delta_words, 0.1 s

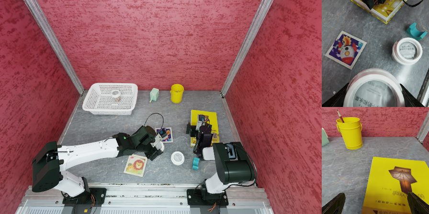R 233 781 502, 4 33 94, 100 -3 -3, 93. L -9 736 325, 54 78 31, 49 0 -87, 70. Camera 866, 1 78 63, 100 -1 0

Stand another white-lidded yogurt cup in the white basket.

R right 0 L left 32 up 43 away 38 ccw 6 close 3
